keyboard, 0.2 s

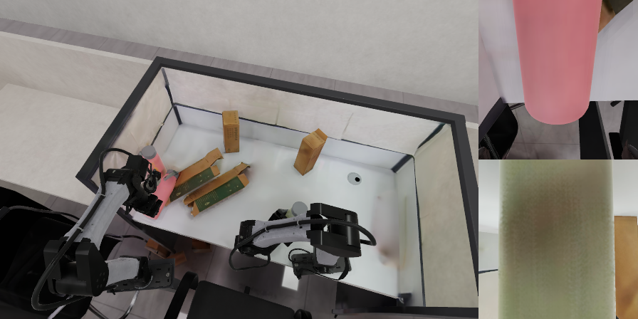R 180 861 266, 62 52 59, -69 0 72, 56. L -341 872 310, -8 100 3, 93 8 -35, 82. Camera 982, -1 86 50, 100 1 0

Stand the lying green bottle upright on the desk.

R> a2 f3 s4 x41 L> x1
